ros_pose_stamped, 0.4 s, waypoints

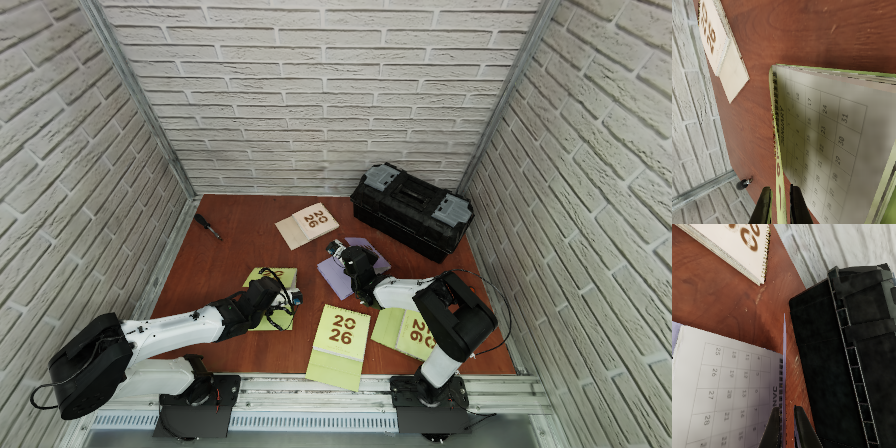R 386 -132 103, 89 -4 -45, 37 -50 78, 11. L 270 152 81, 77 -3 -63, -63 2 -77, 11. Camera -130 -50 876, 63 0 -77, 0 -100 1
right_pose: {position: {x: 0.3864, y: -0.1320, z: 0.1031}, orientation: {x: 0.745, y: 0.415, z: 0.443, w: 0.276}}
right_gripper: {position: 0.0109}
left_pose: {position: {x: 0.2703, y: 0.1524, z: 0.0813}, orientation: {x: -0.630, y: 0.648, z: -0.308, w: 0.296}}
left_gripper: {position: 0.0111}

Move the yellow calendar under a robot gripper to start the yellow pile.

right_pose: {position: {x: 0.3757, y: -0.1210, z: 0.0933}, orientation: {x: 0.745, y: 0.414, z: 0.444, w: 0.276}}
right_gripper: {position: 0.0297}
left_pose: {position: {x: 0.2519, y: 0.1566, z: 0.0807}, orientation: {x: -0.637, y: 0.632, z: -0.307, w: 0.316}}
left_gripper: {position: 0.0298}
